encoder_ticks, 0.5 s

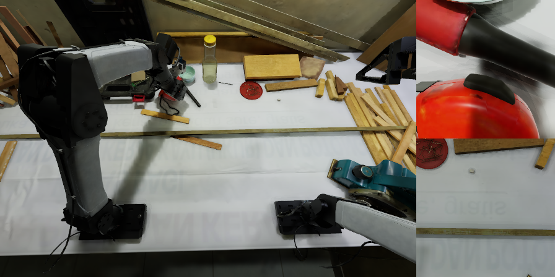R joints -13 76 96 -81 -6 -13, 281 -356 322, 48 -1 -88, 1 -100 1, 95. L joints -19 135 106 -47 -4 14, 485 156 27, 25 -2 -97, -52 -85 -12, 94. Camera 63 10 539, 36 -1 -93, -2 -100 0
1899,2918,3135,1124,1982,1905,95,1834,3579,3249,1515,2008,2203,94

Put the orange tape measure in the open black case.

1899,2918,3135,1124,1982,1905,95,1835,3579,3251,1517,2010,2205,91
